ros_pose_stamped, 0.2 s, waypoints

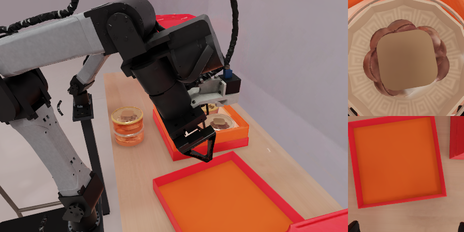R 247 -397 295, 46 0 -89, -1 -100 -1, 92. L 438 -43 69, 45 -27 -85, -52 -86 0, 92. Camera 92 -737 586, 26 80 -54, 95 -30 1
right_pose: {position: {x: 0.2475, y: -0.3966, z: 0.2945}, orientation: {x: -0.972, y: 0.004, z: -0.236, w: 0.002}}
right_gripper: {position: 0.0925}
left_pose: {position: {x: 0.4382, y: -0.0426, z: 0.0686}, orientation: {x: 0.927, y: -0.258, z: 0.264, w: 0.072}}
left_gripper: {position: 0.0920}

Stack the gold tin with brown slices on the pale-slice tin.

right_pose: {position: {x: 0.2476, y: -0.3966, z: 0.2942}, orientation: {x: -0.972, y: 0.004, z: -0.236, w: 0.006}}
right_gripper: {position: 0.0932}
left_pose: {position: {x: 0.4438, y: -0.0456, z: 0.0687}, orientation: {x: 0.925, y: -0.260, z: 0.268, w: 0.073}}
left_gripper: {position: 0.0932}
